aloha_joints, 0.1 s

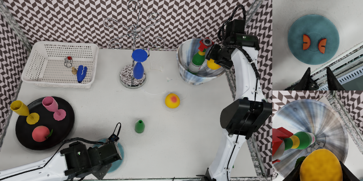R joints -9 128 134 -70 3 21, 517 -390 190, 42 -12 -90, -49 -87 -11, 65. L joints -68 70 48 -59 -6 -31, 97 111 84, 14 -10 -99, -60 -80 -1, 34. Camera -12 4 851, 49 -4 -87, -2 -100 3
[-1.193, 1.224, 0.835, -1.029, -0.107, -0.539, 0.35, -0.158, 2.226, 2.347, -1.230, 0.052, 0.372, 0.68]

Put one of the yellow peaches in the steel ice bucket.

[-1.194, 1.273, 0.809, -0.959, -0.092, -0.490, 0.35, -0.155, 2.228, 2.351, -1.238, 0.051, 0.371, 0.26]
